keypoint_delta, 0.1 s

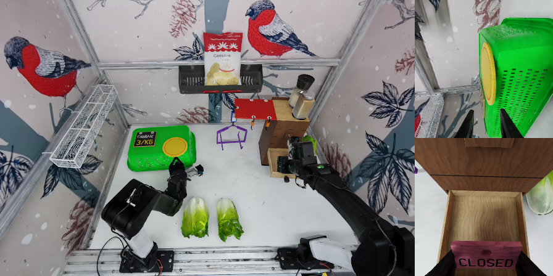R 343 714 472, 5 74 67, 100 -1 -7, 67. L -154 760 513, -19 17 97, 3 99 -16, 29. Camera 884, -1 75 66, 100 1 0

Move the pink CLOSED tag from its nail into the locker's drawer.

R500510500504496503492498503 L499509497501497500502506500
